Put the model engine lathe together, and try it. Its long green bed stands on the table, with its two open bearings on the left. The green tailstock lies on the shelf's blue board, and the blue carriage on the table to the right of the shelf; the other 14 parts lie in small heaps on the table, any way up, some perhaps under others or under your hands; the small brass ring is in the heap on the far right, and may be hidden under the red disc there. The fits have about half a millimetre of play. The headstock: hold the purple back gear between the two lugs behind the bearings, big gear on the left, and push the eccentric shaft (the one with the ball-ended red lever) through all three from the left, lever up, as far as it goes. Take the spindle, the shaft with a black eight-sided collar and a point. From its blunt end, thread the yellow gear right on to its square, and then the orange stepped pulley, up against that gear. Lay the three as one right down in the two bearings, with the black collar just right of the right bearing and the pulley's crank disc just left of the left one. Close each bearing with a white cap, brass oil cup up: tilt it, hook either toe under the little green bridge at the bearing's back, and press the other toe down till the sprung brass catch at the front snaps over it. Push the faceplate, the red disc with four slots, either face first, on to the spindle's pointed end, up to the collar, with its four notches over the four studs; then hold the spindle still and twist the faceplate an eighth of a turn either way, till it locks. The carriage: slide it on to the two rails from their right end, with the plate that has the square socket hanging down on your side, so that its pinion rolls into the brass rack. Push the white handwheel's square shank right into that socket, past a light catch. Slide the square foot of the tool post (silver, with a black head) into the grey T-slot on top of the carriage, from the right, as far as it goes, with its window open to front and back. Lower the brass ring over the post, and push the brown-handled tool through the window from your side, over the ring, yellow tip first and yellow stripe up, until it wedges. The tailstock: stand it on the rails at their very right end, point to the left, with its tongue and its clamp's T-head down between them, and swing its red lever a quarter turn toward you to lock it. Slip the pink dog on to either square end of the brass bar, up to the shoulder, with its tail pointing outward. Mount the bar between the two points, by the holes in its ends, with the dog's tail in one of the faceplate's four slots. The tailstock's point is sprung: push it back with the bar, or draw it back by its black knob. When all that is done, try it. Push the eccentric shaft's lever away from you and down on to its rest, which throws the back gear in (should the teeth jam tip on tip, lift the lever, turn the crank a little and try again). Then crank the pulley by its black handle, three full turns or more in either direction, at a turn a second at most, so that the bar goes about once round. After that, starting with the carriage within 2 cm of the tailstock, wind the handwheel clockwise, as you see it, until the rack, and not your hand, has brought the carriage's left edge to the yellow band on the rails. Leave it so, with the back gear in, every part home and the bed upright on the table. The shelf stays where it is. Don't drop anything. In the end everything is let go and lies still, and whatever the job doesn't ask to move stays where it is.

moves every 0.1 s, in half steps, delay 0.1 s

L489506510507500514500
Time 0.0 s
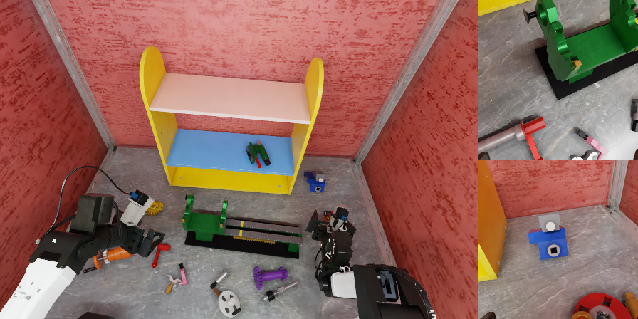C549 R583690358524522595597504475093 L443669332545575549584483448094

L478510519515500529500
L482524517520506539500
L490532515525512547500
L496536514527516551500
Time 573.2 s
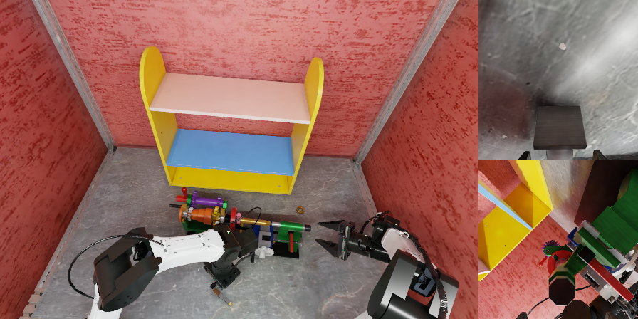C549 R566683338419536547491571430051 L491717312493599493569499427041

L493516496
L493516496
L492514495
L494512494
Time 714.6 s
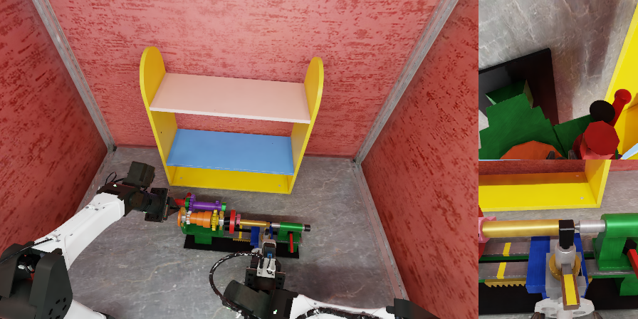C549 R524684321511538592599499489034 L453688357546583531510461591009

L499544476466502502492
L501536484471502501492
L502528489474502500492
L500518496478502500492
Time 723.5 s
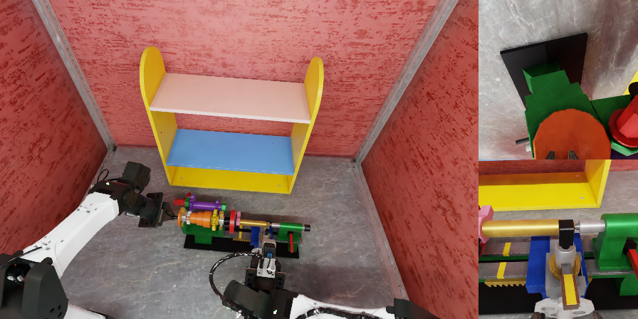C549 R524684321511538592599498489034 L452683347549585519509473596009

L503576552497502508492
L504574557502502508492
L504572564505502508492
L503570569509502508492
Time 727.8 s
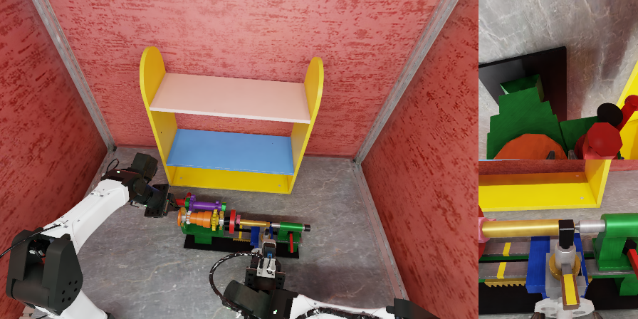C549 R524684321511538592599498489034 L453686356545587520510473596009

L499484471494502498492
L499486468491502499492
L498488466493502500492
L497492467493502500492
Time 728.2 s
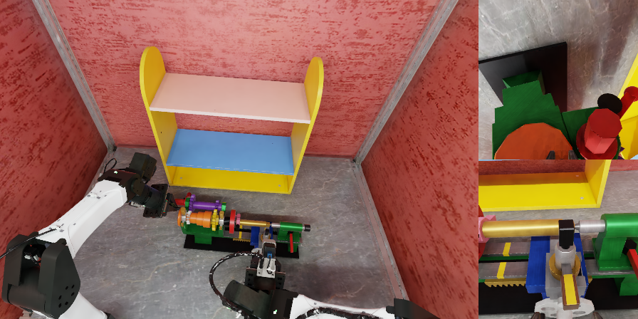C549 R524684321511538592599498489034 L453683355545587520510472596009

L498496473493502500492
L498498477493502500492
L498500477493502500492
L498500477493502500492
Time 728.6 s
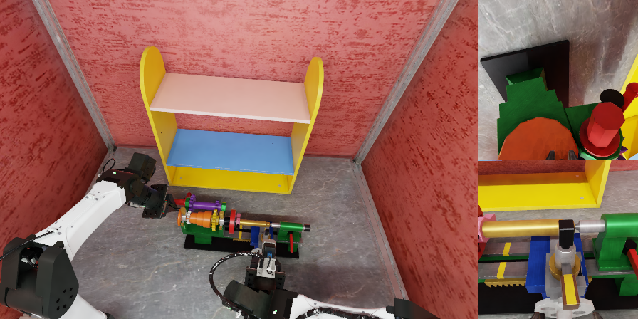C549 R524684321511538592599498489034 L453683354545587520510472596009

L498500477493502500492
L499500480493502500492
L497502482493502500492
L500502486494502498492
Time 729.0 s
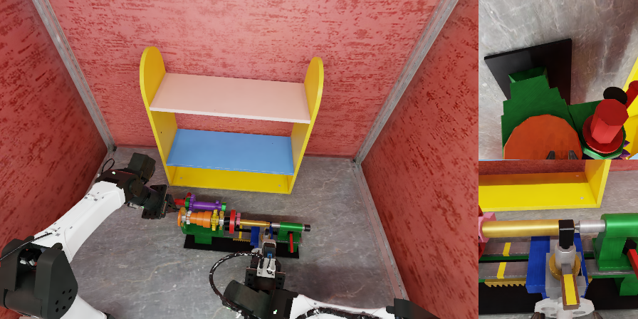C549 R524684321511538592599498489034 L453682353545587519510473596009

L500504488
L499504490
L500504493
L502506494
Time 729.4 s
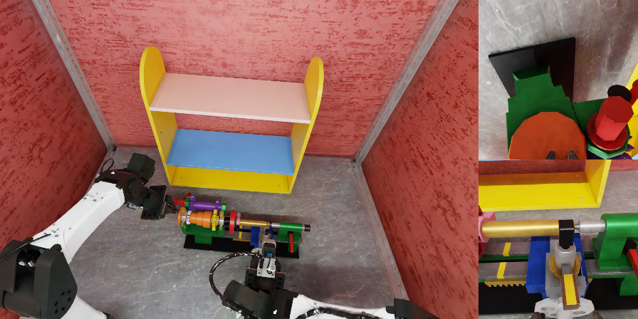C549 R524684321511538592599498489034 L453682352545587519510474596009

L502506494
L502506494
L502504494
L502504494
L503506495
L503504495
L502504497
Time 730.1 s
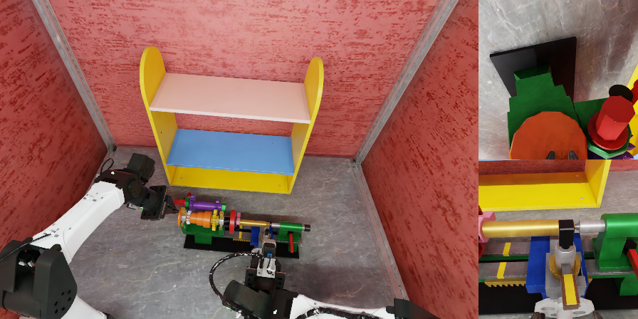C549 R524684321511538592599498489034 L453682352546587518511474596009

L499504497
L501504498
L501504498
hold
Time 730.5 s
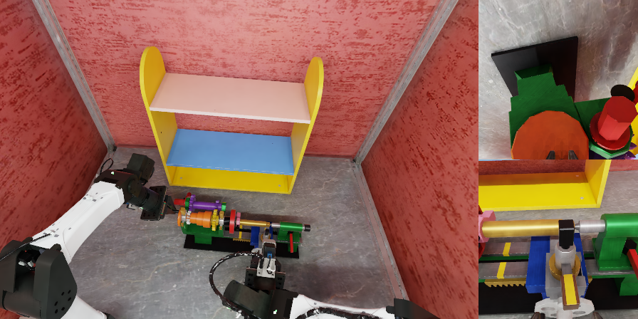C549 R524684321511538592599498489034 L453682351546587518511475596009

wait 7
L499502494
L498500489
L499500483
L499498480
L498498477
L498498477
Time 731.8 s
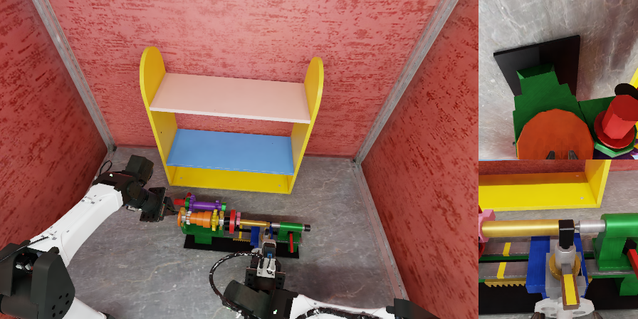C549 R524684321511538592599498489034 L453682350547586518511474596009

L498500477
L500500478
L499500483
L500498488
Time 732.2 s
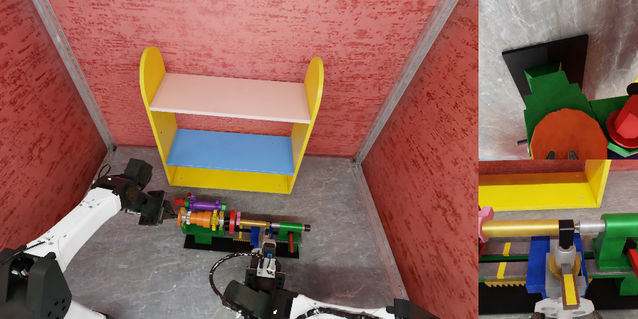C549 R524684321511538592599498489034 L452683347547587518511475596009

L500494493
L500494493
L500494493
L500494493
L500494493
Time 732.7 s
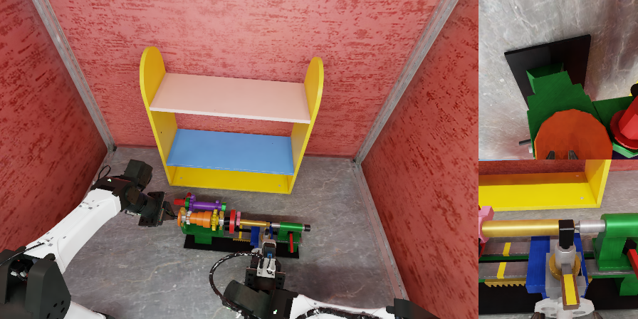C549 R524684321511538592599498489034 L452683347547587518511475596009

L500494496
L500494496
L500494496
L500494496
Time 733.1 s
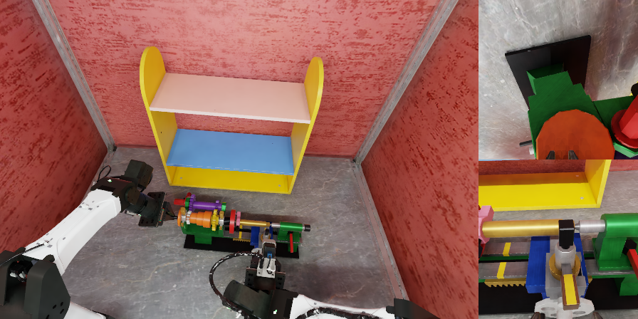C549 R524684321511538592599498489034 L452683347546587518511474596009

L500496496
L499496497
L499496497
L500496496
L499496497
L499496497
L499496497
L500498493
L499502490
L499506487
L498508484
L499512483
L499516483
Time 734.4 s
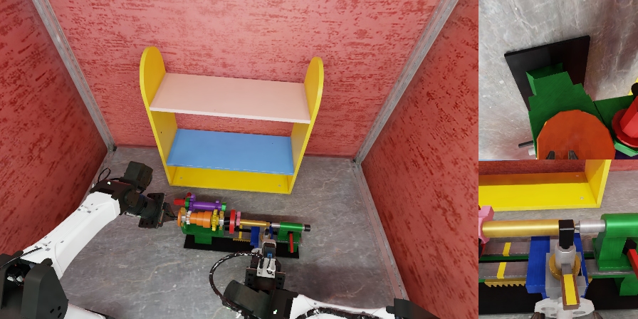C549 R524684321511538592599498489034 L452683346546586520510472595009

L499520483494500501492
L497524482492500502492
L498528484492500502492
L500532486490500501492
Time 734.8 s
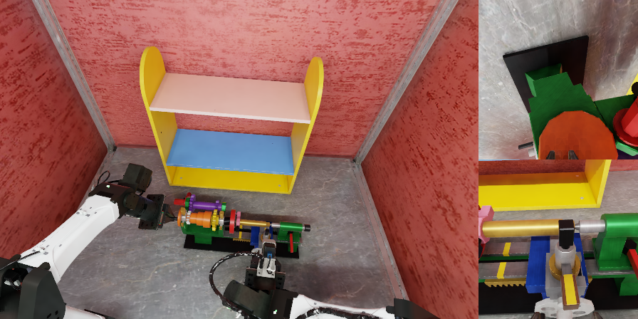C549 R524684321511538592599498489034 L452684346546586522510470595009

L499536487490500501492
L500538493490500501492
L499540497492500502492
L499542502492500502492
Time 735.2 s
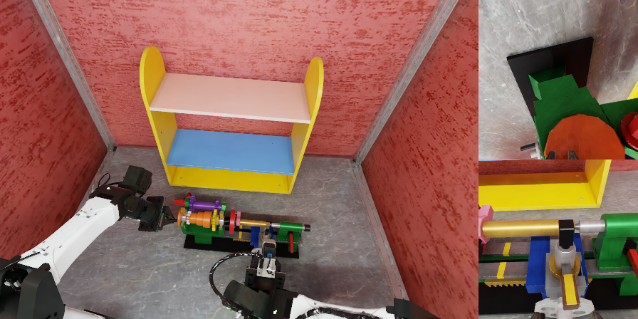C549 R524684321511538592599498489034 L452685345546586521510471595009

L500544507492500502492
L500546512492500502492
L500544512492500502492
L499548516492500502492
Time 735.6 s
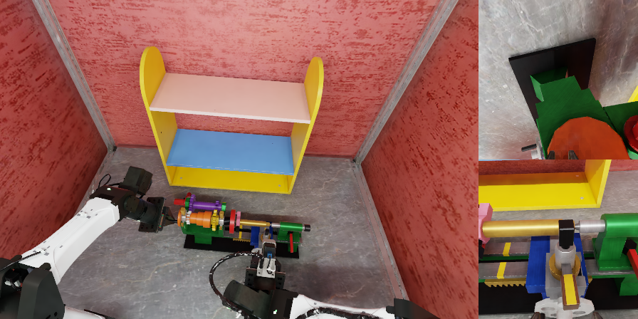C549 R524684321511538592599498489034 L452686345546586521511472595009

L500550522494500501492
L500546522
L500544522
L499540521
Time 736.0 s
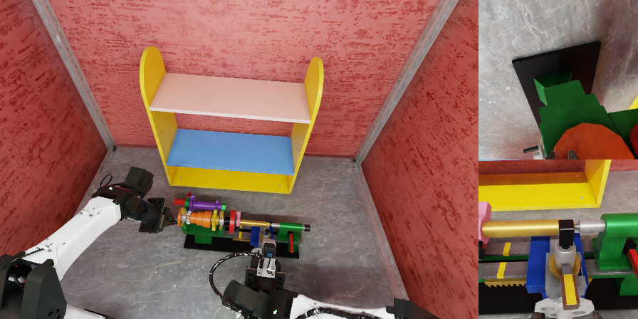C549 R524684321511538592599498489034 L452687345546587519511473596009

L499540521
L499540521
L499540521
L500536522
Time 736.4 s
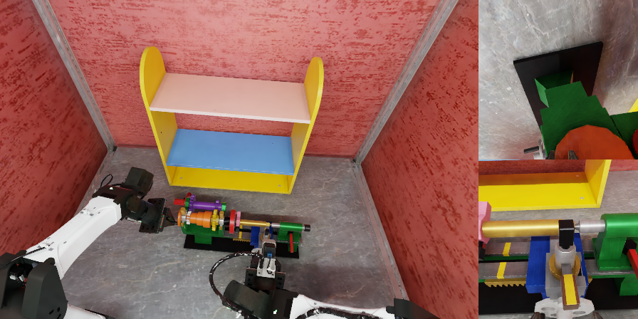C549 R524684321511538592599498489034 L452690345546587517511476596009

L500522519
L500508514
L499502509
L499500509
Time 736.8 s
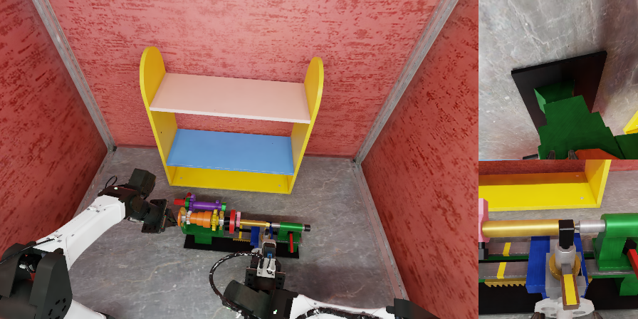C549 R524684321511538592599498489034 L452692346546587516511476597009

L499500509
L498500506
L498498506
L498498506
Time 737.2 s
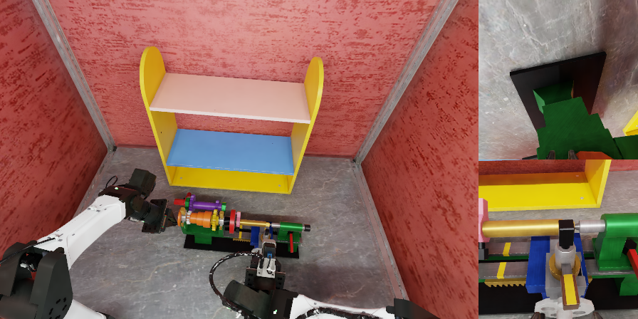C549 R524684321511538592599498489034 L452693346546587517511476596009

L500498504
L500498504
L500498504
L500498504
L500496504
L501498503
L500498504
L500498504
L501498503
L502500508
L503504514
L504506519
L503506521
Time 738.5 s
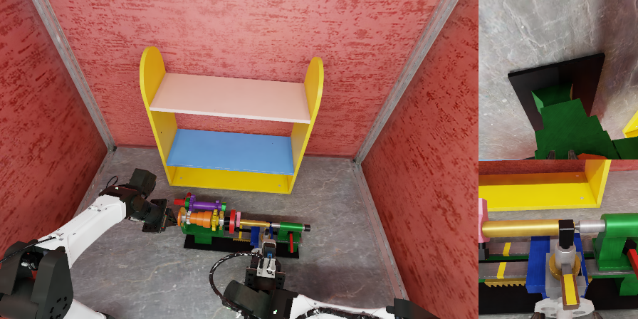C549 R524684321511538592599498489034 L452694348546587517511475596009

L503502521
L501500520
L501498520
L500498519
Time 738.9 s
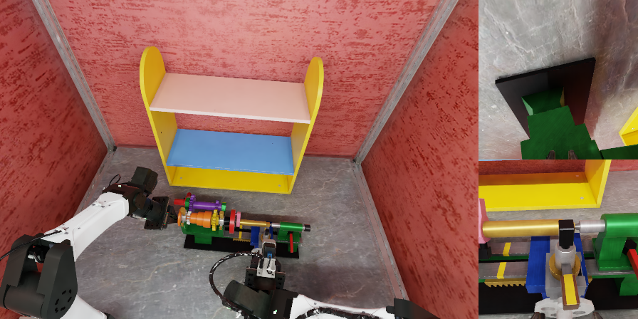C549 R524684321511538592599498489034 L453694351546587518511474596009

L501498517
L501496517
L501496517
L500494519
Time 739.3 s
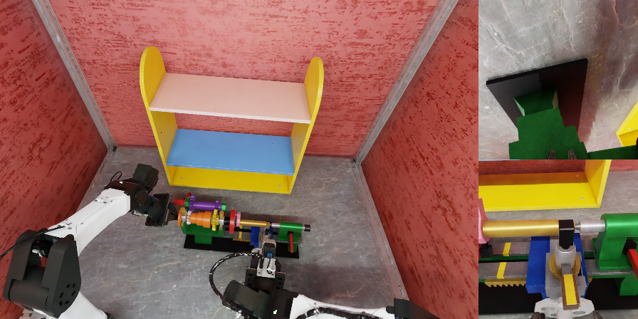C549 R524684321511538592599498489034 L453694353546587517511475596009

L500492519
L500488522
L501484524
L500482526
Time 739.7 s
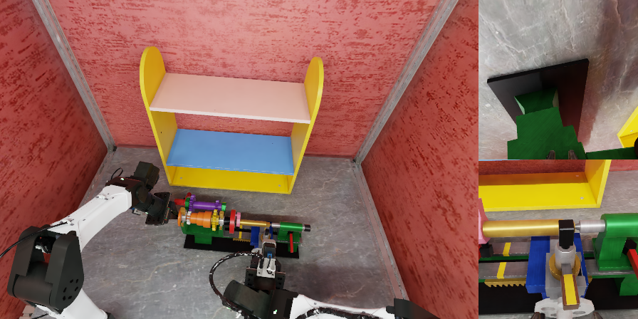C549 R524684321511538592599498489034 L453694353546588515511478597009

L499484523
L501486520
L501486520506500499492
L500486522506500499492
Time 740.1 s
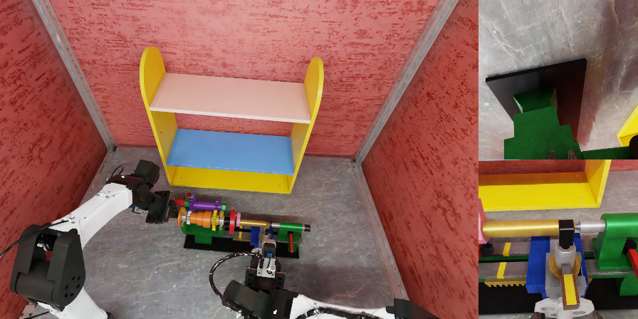C549 R524684321511538592599498489034 L453693354545588514511479597009

L500486522508500498492
L501486520508500498492
L500486519508500498492
L501488517508500498492
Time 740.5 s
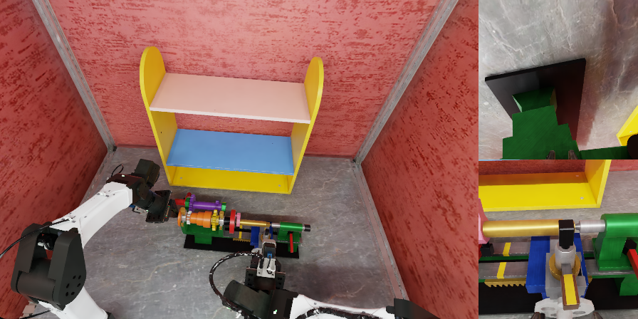C549 R524684321511538592599498489034 L453693355545588515511478597009

L501492513506500499492
L502494508
L502494508
L502496508
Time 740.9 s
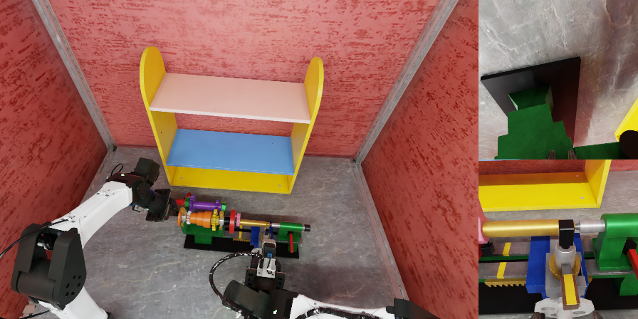C549 R524684321511538592599498489034 L453692355545588515511477597009

L502496508
L500498507
L501498506
L501498506
L501498506
L501498506
L501498506
L501498506
L501498506
L501498506
L501498506
L501498506
L502494504
L503490502
L504486505
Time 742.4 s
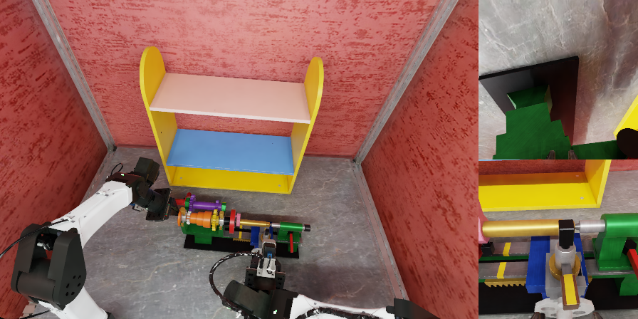C549 R524684321511538592599498489034 L453692356546588516511477597009

L501484506
L501482506
L501482503
L501482503
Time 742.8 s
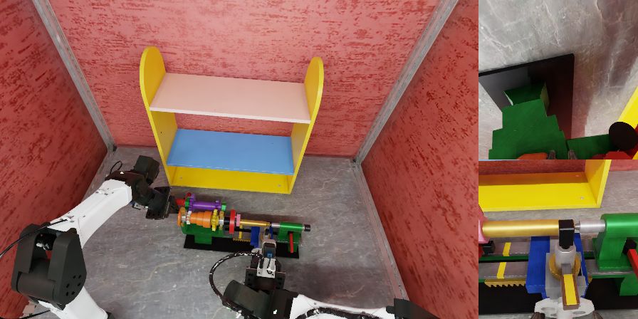C549 R524684321511538592599498489034 L453690356545588516511477597009

L502478501
L500478500
L499478497
L500476496
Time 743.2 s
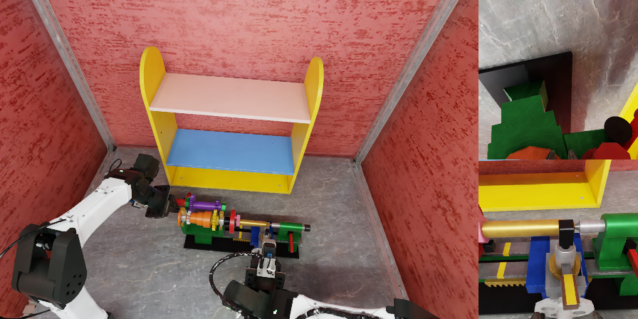C549 R524684321511538592599498489034 L453689357545588516511477597009

L500474493
L499474490
L500472488
L500470486
